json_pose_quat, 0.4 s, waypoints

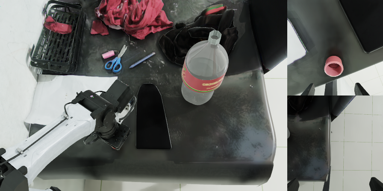R 280 -354 300, 47 -1 -88, 2 -100 2, 95. L 212 170 73, 1 -1 -100, -50 -87 0, 55. Camera -13 18 870, 42 7 -91, 3 -100 -7
{"right": {"position": [0.280, -0.354, 0.300], "rotation": [0.010, 0.970, 0.012, 0.243], "gripper": 0.095}, "left": {"position": [0.212, 0.170, 0.073], "rotation": [0.002, 0.966, -0.257, 0.006], "gripper": 0.055}}

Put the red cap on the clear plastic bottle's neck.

{"left": {"position": [0.216, 0.169, 0.044], "rotation": [0.006, 0.965, -0.261, 0.018], "gripper": 0.054}}
